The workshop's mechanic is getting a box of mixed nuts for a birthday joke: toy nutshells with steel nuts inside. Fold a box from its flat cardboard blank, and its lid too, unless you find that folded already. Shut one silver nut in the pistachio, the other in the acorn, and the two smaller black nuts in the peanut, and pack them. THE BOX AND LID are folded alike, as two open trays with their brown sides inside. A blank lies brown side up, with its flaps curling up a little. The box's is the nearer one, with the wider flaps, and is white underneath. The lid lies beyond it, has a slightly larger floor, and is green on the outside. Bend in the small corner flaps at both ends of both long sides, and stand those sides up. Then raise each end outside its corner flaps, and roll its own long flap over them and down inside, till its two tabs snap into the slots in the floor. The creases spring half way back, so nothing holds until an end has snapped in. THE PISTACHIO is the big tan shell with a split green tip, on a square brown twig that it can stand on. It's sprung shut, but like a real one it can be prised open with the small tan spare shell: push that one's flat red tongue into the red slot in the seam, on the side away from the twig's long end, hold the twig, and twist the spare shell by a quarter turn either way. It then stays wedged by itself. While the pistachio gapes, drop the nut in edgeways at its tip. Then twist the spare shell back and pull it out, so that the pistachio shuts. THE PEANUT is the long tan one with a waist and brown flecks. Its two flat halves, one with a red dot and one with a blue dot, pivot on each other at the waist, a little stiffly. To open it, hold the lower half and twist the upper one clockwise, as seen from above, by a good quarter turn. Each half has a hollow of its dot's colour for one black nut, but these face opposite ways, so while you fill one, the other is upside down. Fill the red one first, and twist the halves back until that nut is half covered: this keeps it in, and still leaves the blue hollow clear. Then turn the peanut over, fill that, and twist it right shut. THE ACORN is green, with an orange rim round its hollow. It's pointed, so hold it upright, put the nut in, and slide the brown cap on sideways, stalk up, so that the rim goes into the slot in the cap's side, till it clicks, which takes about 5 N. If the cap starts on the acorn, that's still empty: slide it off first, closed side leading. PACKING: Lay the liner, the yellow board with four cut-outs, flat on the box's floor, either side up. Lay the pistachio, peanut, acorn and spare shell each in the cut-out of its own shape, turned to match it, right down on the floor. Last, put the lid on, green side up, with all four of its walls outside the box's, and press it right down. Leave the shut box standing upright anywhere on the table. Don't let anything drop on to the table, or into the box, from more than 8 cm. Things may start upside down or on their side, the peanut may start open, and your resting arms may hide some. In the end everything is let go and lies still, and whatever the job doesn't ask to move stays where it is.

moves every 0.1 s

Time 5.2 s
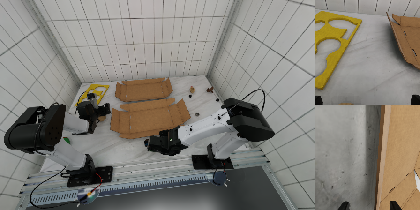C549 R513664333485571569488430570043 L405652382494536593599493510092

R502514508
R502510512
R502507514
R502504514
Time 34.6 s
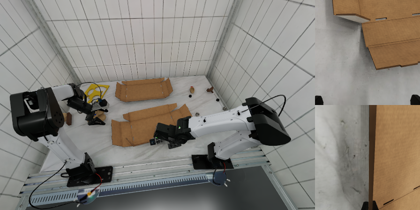C549 R519662331485588545477453585002 L423654358564577504507499400091

L503533501503503491500
L506534501503502493500
L506537502503500493500
L514535503501500494500
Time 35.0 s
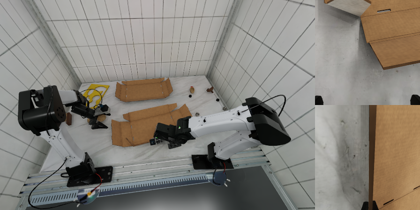C549 R519662331485588545477453585002 L424664358568573504505501400091

L521529505500501495500
L529517508500503497500
L536509509499504497500
L538507507497503497500
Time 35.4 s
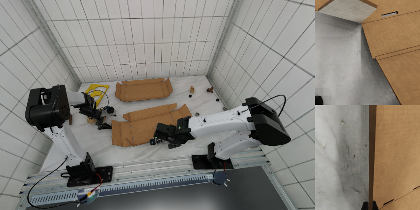C549 R519662331485588545477453585002 L432668361569573503499505400091

L537506507496502497500
L531503507494506500500
L526499507492510503500
L520496506491514507500
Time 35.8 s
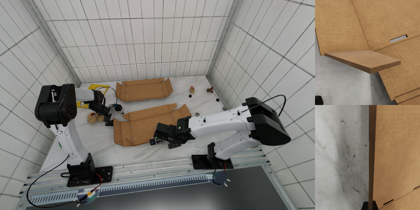C549 R519662331485588545477453585002 L443667367568573497489506401091

L517497498488517511500
R499499501497499500499 L513500490487518514500
R499499501496499499499 L512502486487519516500
R499499501494499499499 L510503484488519517500
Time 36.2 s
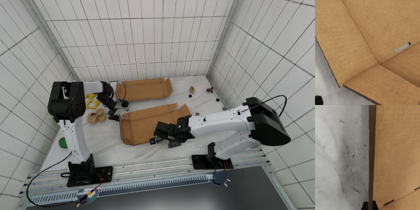C549 R519662331485589543477455586002 L449664370556581482471500404091

R499499501494499498499 L510504484489520518500
R499499502491499497499 L506504479492513516500
R498499503487499496499 L502503474495506512500
R498498504484499495499 L499501470497500509500
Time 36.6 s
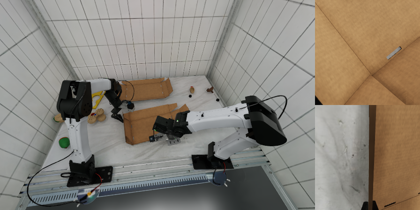C549 R519661332488594533477465591002 L453665367543586473458493409091

R498498504483498495499 L499495474501497508500
R498499503486498496499 L502492477503495508500
R499499503488499497499 L504494476502493508500
R499499503489499497499 L506497476500492508500
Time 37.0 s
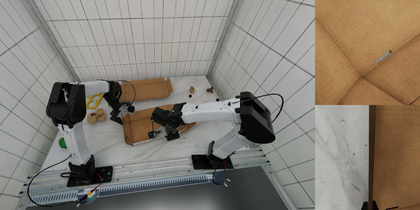C549 R518661334492598518474481595002 L453662362538590481462496408092

R498499503489500497499 L507497477500491507500
R498499503490501497499 L509498478500490507500
R499500503492501498499 L510498477499489507500
R499500502493501498499 L510499478498489508500
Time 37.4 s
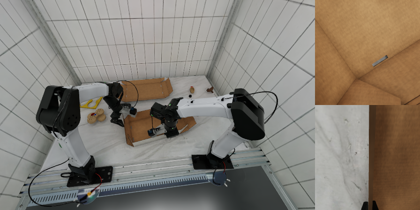C549 R518661334495600507472492596002 L454661358532594489469499405092

R498500502495502499499 L511500477497488509500
R498500503497502499499 L512501479496485509500
R498500504498502499499 L512501479494482509500
R497500504 L511500484492478508500
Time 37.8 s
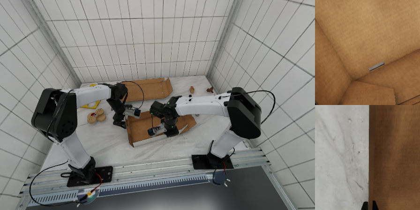C549 R518661334496600502472497596002 L456660355524597493480498402092

R497500504 L511500486491475508500
R497500504501503500499 L508498487484478509500
R497500504501503500499 L505496489479484511500
R497500504501503500499 L504496490477486511500
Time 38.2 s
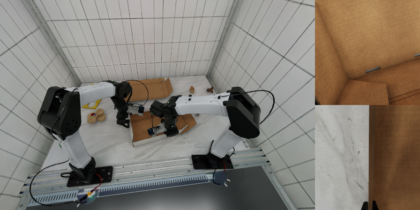C549 R518661334496600501473498596002 L458658356518597487498487401092

R497500503 L504499489478485510500
R497500503 L507500487484480509500
R497500503 L510501488488475507500
R497500503 L513502490492472506500
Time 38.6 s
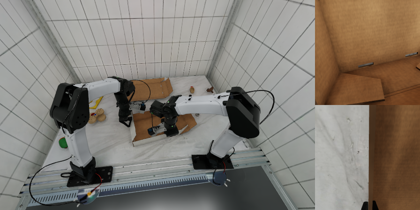C549 R519661334496600501474498596002 L457658355512597477515476404092

R497500503 L515502494493470505500
R497500503 L516503496495469505500
R497500504 L516504497496469504500
R497500504 L512506496497469503500
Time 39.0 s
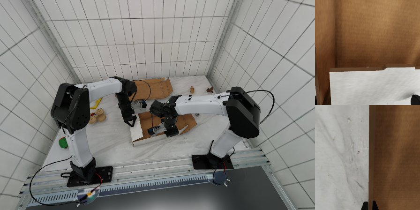C549 R519661334496600500474499596002 L459657354512597478540475412092

R497500503 L508506495499469502500
R497500503 L504507493500469502500
R497500504 L501505493502469502500
R497500504 L500504492502469502500
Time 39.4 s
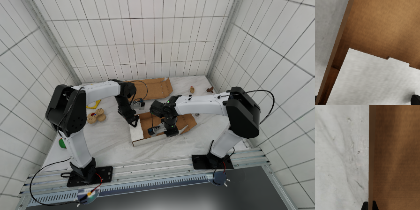C549 R519661334496600500474499596002 L459658352517597483563476426092

R497500504 L499504493502470503500
R497500504 L499506493502470504500
R497500504 L498507494503470505500
R497500504 L498506497503478505500
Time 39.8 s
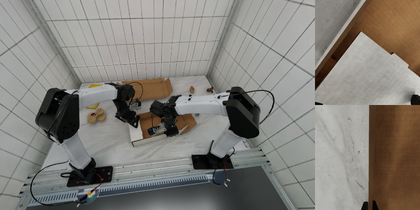C549 R519661334496600500474499596002 L458659349519598488581478445092

R497500504 L497505501503485505500
R497500504 L497504504502491504500
R497500504 L496504503502495504500
R497500504 L496504502502496503500
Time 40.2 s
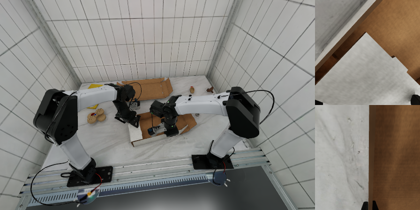C549 R519661334496600500474499596002 L459659348519598490585478451092

R497500504 L496504502502497503500
R497500504 L496504502502497503500
R497500504 L496504502502498504500
R497500504 L496504503502498504500
R497500504 L496504503502498503500
R497500504 L496504502502498503500
R497500504 L496504502502498503500
R497500504 L496504503502498504500
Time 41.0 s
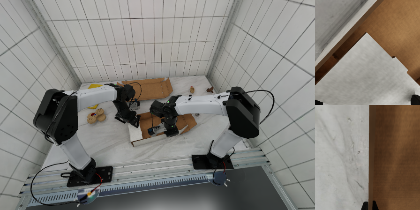C549 R519661334496600500474499596002 L459659348519598490585478452092

R497500504 L499504499503491505460
R497500504 L502504496503484506460
R497500504 L504504493503478507475
R497500504 L506503490503475506495
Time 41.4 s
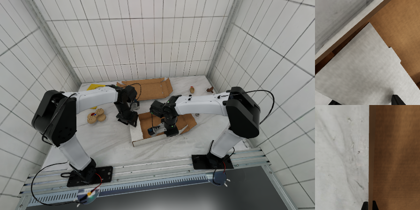C549 R519661334496600500474499596002 L460659347516599494591483462050

R497500504 L507503489502474506500
R497500504 L508503488502473506500
R497500504 L506504491502472507500
R497500504 L504506493501471508500
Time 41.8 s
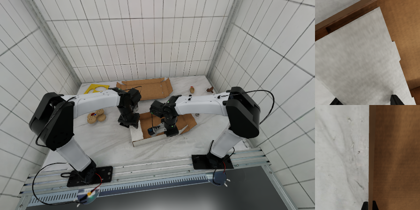C549 R519661334496600500474499596002 L462659343510599498598489484049

R497500504 L503508495501470509500
R497500504 L502510495501470510500
R497500504 L501514497501474508500
R497500504 L499517499500479507500
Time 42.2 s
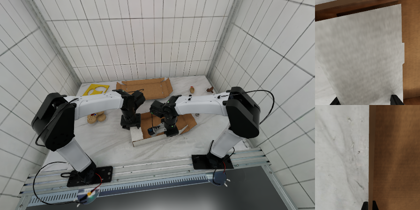C549 R519661334496600500474499596002 L463659341504600501600496507049

R497500504 L499517500500484505500
R497500504 L498518500500488504500
R497500504 L498519500500491503500
R497500504 L498520500500492503500
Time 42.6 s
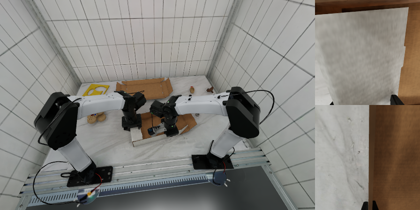C549 R519661334496600500474499596002 L463662341504600500598496518049

R497500504 L498520501500493503500
R497500504 L498517501501494503500
R497500504 L498514501501496503500
R497500504 L498512501501497503500
